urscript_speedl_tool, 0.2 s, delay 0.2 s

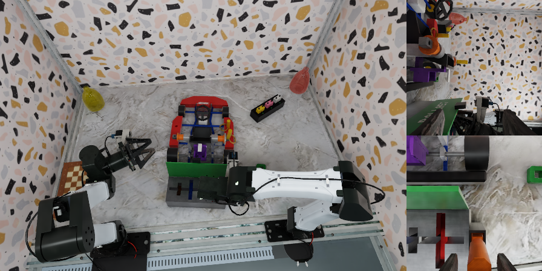R 79 781 297, 3 88 47, 100 -1 -4, 40. L -194 718 415, 88 0 48, -2 -100 3, 58. Camera 910, -1 84 54, 100 2 0

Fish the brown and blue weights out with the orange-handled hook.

speedl(in_tool([-0.003, 0.005, 0.004, -0.02, 0.00, -0.01]), a=5) # right
rq_move(146) # right
speedl(in_tool([0.000, 0.000, 0.000, 0.00, 0.00, 0.00]), a=5) # left
rq_move(92) # left
